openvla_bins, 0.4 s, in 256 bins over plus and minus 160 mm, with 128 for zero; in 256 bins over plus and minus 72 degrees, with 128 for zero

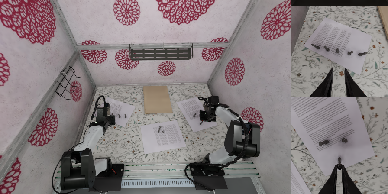R 432 165 905, 6 41 91, 98 12 -12, 12. L -256 156 886, -3 -2 100, 100 -7 3, 28. Camera 880, -1 -63 -77

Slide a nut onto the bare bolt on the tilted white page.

128 129 128 127 128 128 0 128 128 128 128 128 128 75
